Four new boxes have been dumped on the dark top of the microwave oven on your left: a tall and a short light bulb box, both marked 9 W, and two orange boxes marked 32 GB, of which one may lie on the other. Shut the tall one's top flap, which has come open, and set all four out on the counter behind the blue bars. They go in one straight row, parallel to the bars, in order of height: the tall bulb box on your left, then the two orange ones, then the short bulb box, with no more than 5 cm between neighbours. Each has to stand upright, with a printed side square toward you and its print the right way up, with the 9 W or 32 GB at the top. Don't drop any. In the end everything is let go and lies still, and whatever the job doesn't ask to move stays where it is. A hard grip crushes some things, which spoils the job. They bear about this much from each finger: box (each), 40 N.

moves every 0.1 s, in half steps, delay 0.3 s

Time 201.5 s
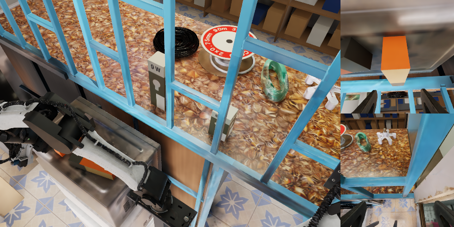C551 R600630310547557568583499444094 L395697381532581549418498557062

L511536511520500483500
L513532507514498486500
L513526504508498489500
L510522501506498489500
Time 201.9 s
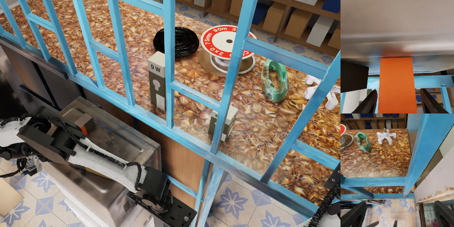C551 R600630310547557568583499444094 L395707381541570559418500557062

L510522501504498490495
L510522501504498490495
L514520500504498490491
L514520500504498490491
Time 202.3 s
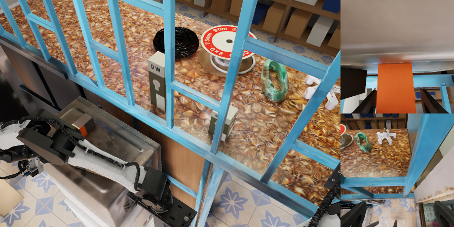C551 R600630310547557568583499444094 L395709382542568561418500557062

L514520500504498490491
L514520500504498490491
L514520500504498490491
L513516501503500491491
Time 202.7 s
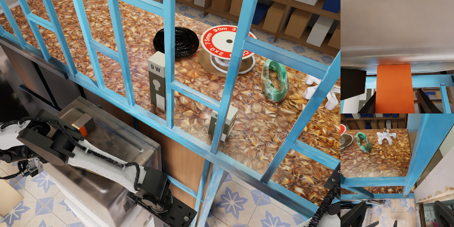C551 R600630310547557568583499444094 L394709382542567561418500557050

L510510501500500494491
L507504501500500497491
L506502500499500499491
L506502500499500499491
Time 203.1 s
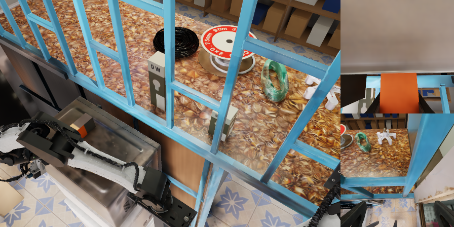C551 R600630310547557568583499444094 L395711382543565563417501556038

L503500500499502499491
L501500499497502500495
L500500500497502500495
L507470496497504500495
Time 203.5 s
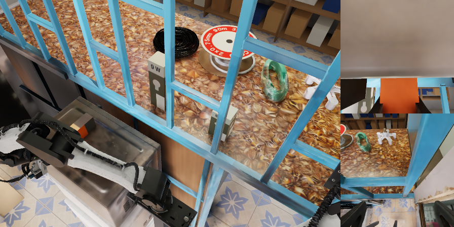C551 R600630310547557568583499444094 L396711382544564563417502556033

L515440493496508499506
L520410494497518511500
L520380497500528528500
L521354504505534544500
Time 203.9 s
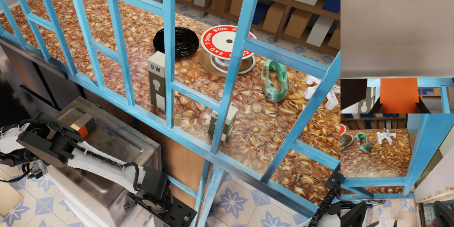C551 R600630310547557568583499444094 L396711382544564563417502556033

L527338512511538552500
L538342518511542552500
L545356516511542552500
L552370512509542548500
